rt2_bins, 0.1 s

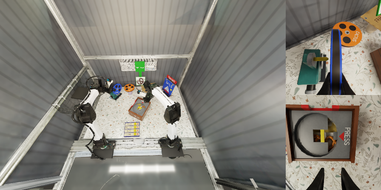R 359 -89 193, 12 26 -96, 88 -48 -2, 29. L 518 271 216, 62 -48 -62, -56 -83 9, 14. Camera -135 -67 901, 63 1 -78, -2 -100 -2

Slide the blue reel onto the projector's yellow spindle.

0 128 128 128 128 128 128 173 129 130 128 128 127 129 255
